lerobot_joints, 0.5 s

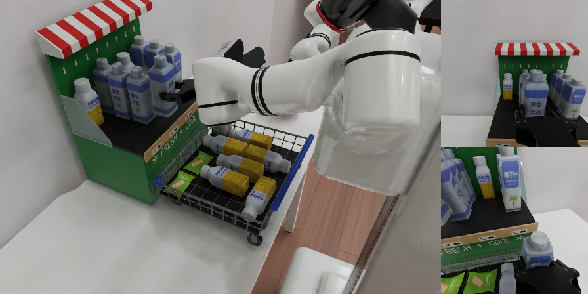R joints 41 98 -157 -114 -3 93 -256, 382 -159 160, 71 -9 -70, -14 -99 -1, 48. L joints -75 -113 162 102 7 -111 -114, 443 22 315, 96 0 -30, 0 -100 0, 49. Camera 6 646 783, 33 -68 -65, -90 -44 0
{"right_j1.pos": 40.6, "right_j2.pos": 98.5, "right_j3.pos": -157.0, "right_j4.pos": -113.8, "right_j5.pos": -3.3, "right_j6.pos": 93.3, "right_j7.pos": -255.7, "right_grip.pos": 78, "left_j1.pos": -75.0, "left_j2.pos": -113.1, "left_j3.pos": 161.7, "left_j4.pos": 102.0, "left_j5.pos": 7.0, "left_j6.pos": -111.4, "left_j7.pos": -113.6, "left_grip.pos": 79}

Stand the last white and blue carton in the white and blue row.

{"right_j1.pos": 42.9, "right_j2.pos": 97.0, "right_j3.pos": -153.7, "right_j4.pos": -119.2, "right_j5.pos": -0.4, "right_j6.pos": 98.4, "right_j7.pos": -257.4, "right_grip.pos": 10, "left_j1.pos": -75.0, "left_j2.pos": -113.1, "left_j3.pos": 161.7, "left_j4.pos": 102.0, "left_j5.pos": 7.0, "left_j6.pos": -111.4, "left_j7.pos": -113.6, "left_grip.pos": 15}
